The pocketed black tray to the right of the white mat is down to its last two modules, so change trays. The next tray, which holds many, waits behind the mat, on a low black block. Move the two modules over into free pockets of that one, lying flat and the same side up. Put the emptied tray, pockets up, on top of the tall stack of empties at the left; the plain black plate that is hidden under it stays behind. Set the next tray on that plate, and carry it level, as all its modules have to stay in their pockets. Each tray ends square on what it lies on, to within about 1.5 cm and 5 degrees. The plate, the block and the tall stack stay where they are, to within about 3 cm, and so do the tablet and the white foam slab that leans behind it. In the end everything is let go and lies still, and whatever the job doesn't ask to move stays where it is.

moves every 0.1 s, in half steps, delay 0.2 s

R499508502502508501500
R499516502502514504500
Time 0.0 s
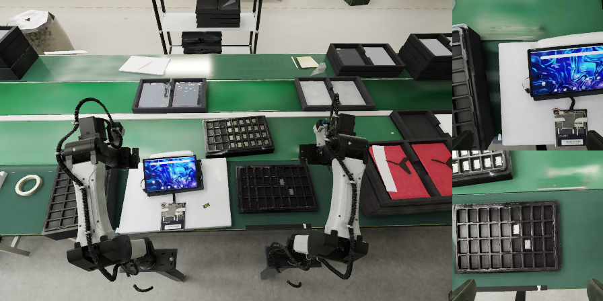C556 R582671364499589545600501500094 L417672358497589545600501505094

R503532502500528507491
R503536502503540509491
R501536503505548511488
R501536503507552512493
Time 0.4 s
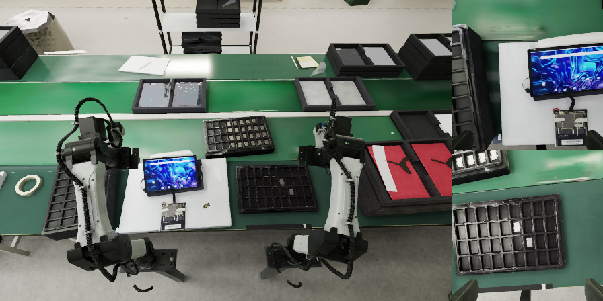C556 R582677364500591541600504493088 L417672358497589545600501505094

R503534507508554513490
R503536507509556516493
R504534508509556516490
R502534508509556516494
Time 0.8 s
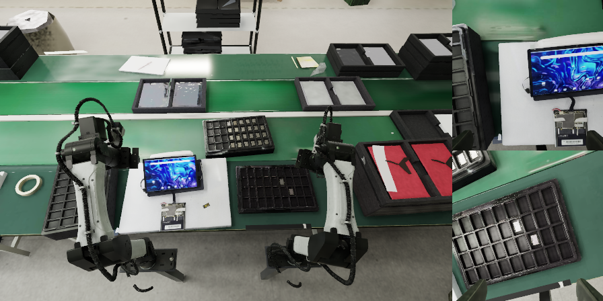C556 R582688363503593537594510467073 L417672358497589545600501505094

R502534508507558514491
R502536508507558514493
R502538508504558515490
R502542508504558515493
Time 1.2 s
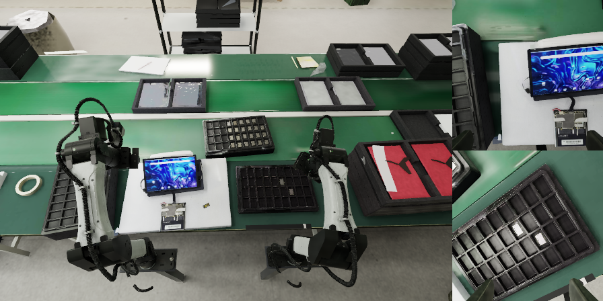C556 R581696363505594534581516443061 L417672358497589545600501505094

R502546508502556516491
R502554508499556516494
R502556508497556515490
R502558508497556515493
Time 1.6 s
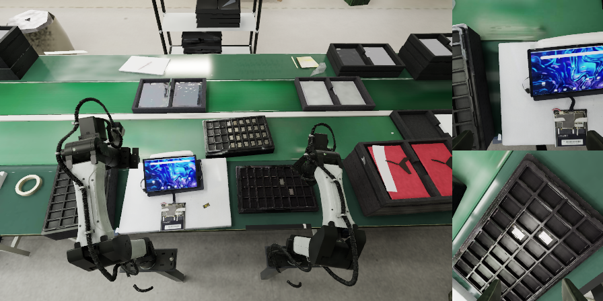C556 R581704363506595532561521424049 L417672358497589545600501505094

R500558507497556515490
R500556507497556515493
R498560506496556517490
R496564502493554517493
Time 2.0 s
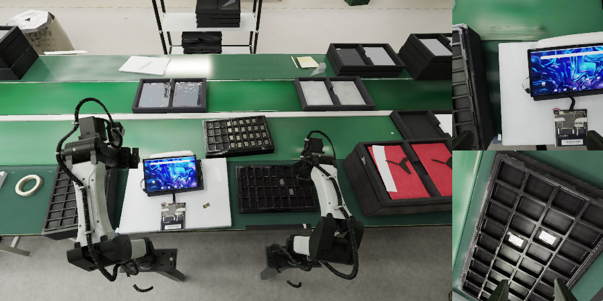C556 R581714363506596527538523410036 L417672358497589545600501505094

R496570499490550518491
R494570498487544515494
R492556497488536514500
R493548496488524511500
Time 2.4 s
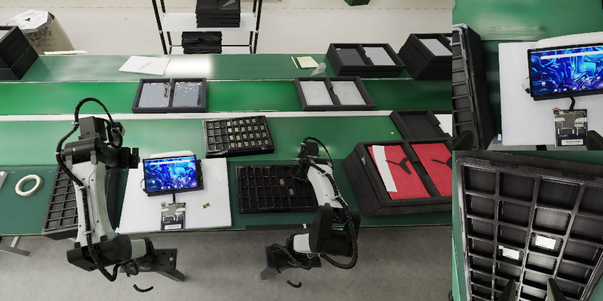C556 R581725362505598520514519403024 L417672358497589545600501505094

R493540493487516508500
R492538490486510507500
R493536486484506506500
R493524486488504507500
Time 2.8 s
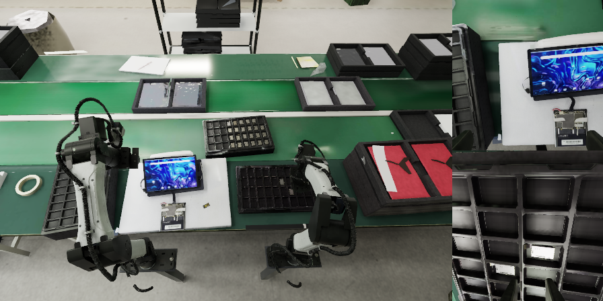C556 R581731363504599514504514401024 L417672358497589545600501505094

R493522486489502505500
R493522486488502504500
R493522486488502504500
R496510485489502505500
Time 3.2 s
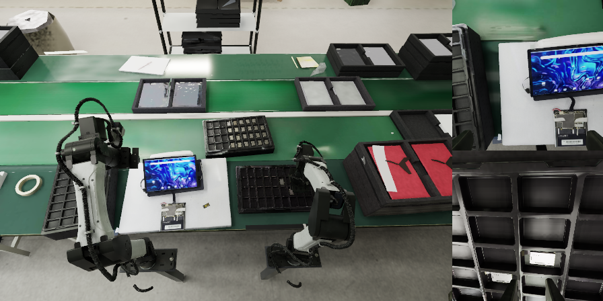C556 R581734363504599512503512401024 L417672358497589545600501505094

R495494489494500505500
R495492489495500504500
R495492489495498504500
R495492489495498504500
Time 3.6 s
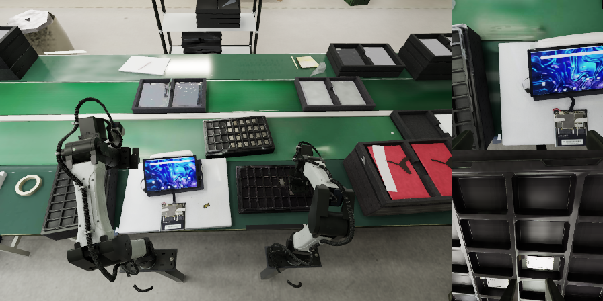C556 R581735362503599510503510401024 L417672358497589545600501505094

R495492489495500504500
R495492489495500504500
R495492489495500504500
R495492489495500504500
R495492489495498504500
R495492489
R497492493
R498492496
R498492499
R498492499
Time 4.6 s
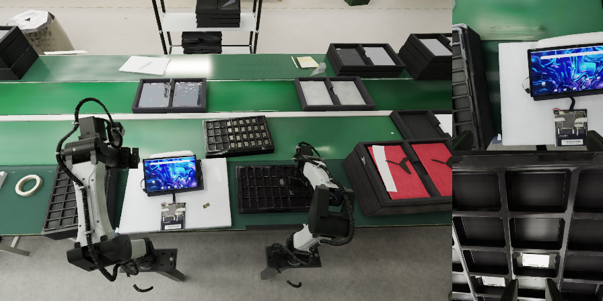C556 R580735361502600508503508400024 L417672358497589545600501505094

R498492499
R498492499
R498492499
R500492500
R500494500
hold
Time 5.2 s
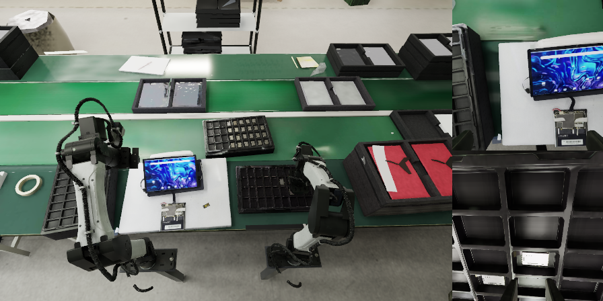C556 R580734361502600508503508400024 L417672358497589545600501505094

hold
hold
hold
hold
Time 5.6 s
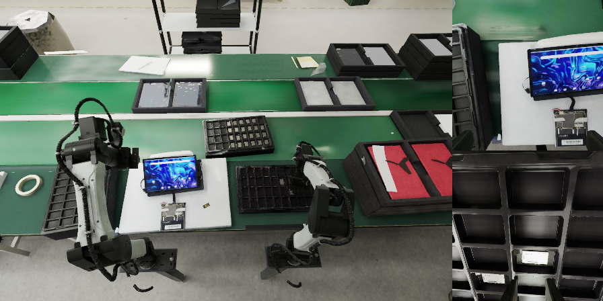C556 R580734361502600508504508400024 L417672358497589545600501505094

R502508504497500501500
R504516505493500500500
R504518505493500500500
R502528497490498500500
R501530491487500501500
R501530491489500502500
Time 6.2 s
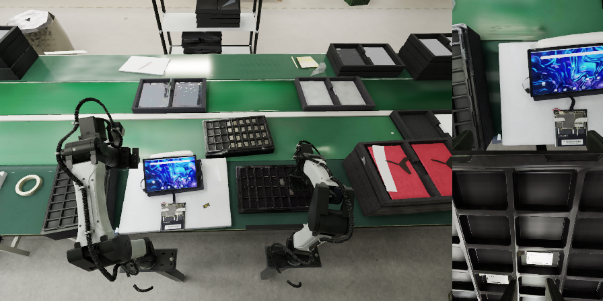C556 R580735362501600507504507400024 L417672358497589545600501505094

R501530491487500501500
R501528491490500500500
R501526491490500500500
R498526492490500500500
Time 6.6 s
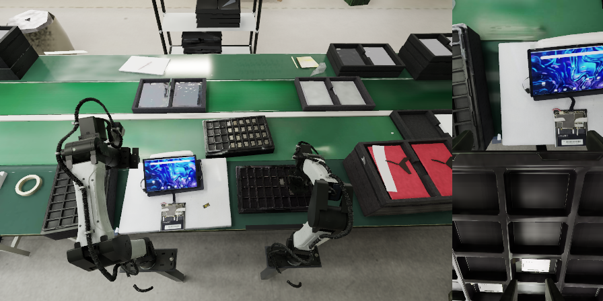C556 R580737361501600503504503400024 L417672358497589545600501505094

R500524493490500500500
R500520493493500500500
R501516496
R501512496
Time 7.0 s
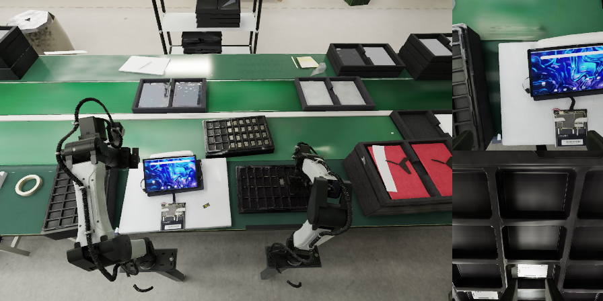C556 R580739361501600500504500400024 L417672358497589545600501505094

R501512496
R501512496
R501512496
R501514496
R501512496
R499510497
R499508497
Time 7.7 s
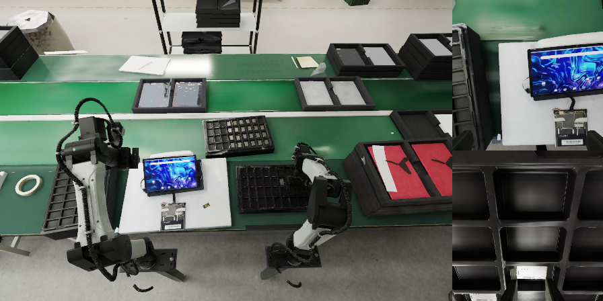C556 R580739361501600499505499400024 L417672358497589545600501505094

R499508497
R499508497
R499508497
R499508497
R499508497
R499508497
R498506499
R498504499
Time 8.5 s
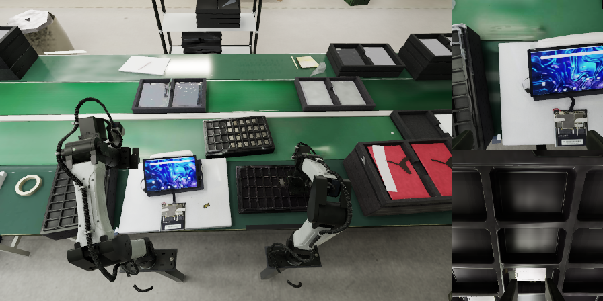C556 R580740360500600499505499400024 L417672358497589545600501505094

hold
hold
R500504500500500500512
R502504501500500500512
R502504501500500500507
